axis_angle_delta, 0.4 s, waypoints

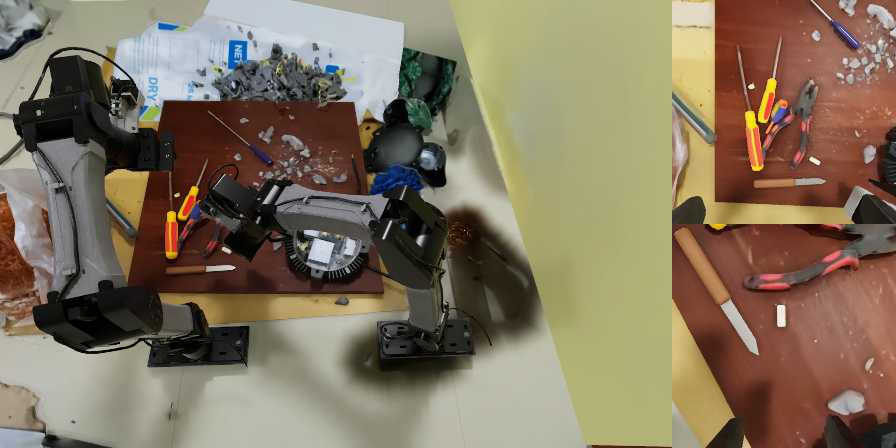R 200 149 122, 21 37 -91, 87 -49 0, 49. L 275 292 321, 48 0 -88, 1 -100 1, 92. Camera -190 -28 888, 49 -3 -87, -4 -100 2

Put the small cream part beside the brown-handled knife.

right position: 0.0 -0.3 0.7; rotation: 0.85 -0.51 -0.15 0.7; gripper: 5.0
left position: 0.0 0.0 0.0
